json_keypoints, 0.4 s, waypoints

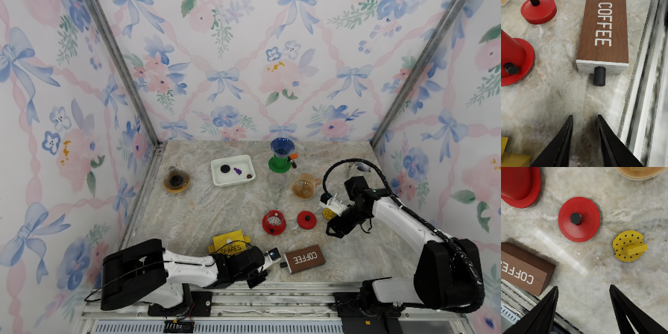R 239 -236 78, 7 24 -97, 65 -75 -14, 72. L 114 26 19, 29 -59 -75, -92 -39 -5, 33. Camera -120 83 879, 63 0 -78, 0 -100 1
{"right": {"points": [230.6, -264.9, 194.0, 209.1, -201.5, 84.3, 268.8, -270.5, 71.4]}, "left": {"points": [79.2, 96.8, 109.1, 89.2, 15.3, 17.6, 138.1, 35.8, 20.1]}}

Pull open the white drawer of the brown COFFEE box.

{"right": {"points": [208.4, -259.7, 190.9, 167.5, -196.8, 84.5, 259.0, -238.3, 72.8]}, "left": {"points": [82.2, 85.2, 123.5, 80.1, -4.4, 39.3, 132.2, 10.4, 39.6]}}
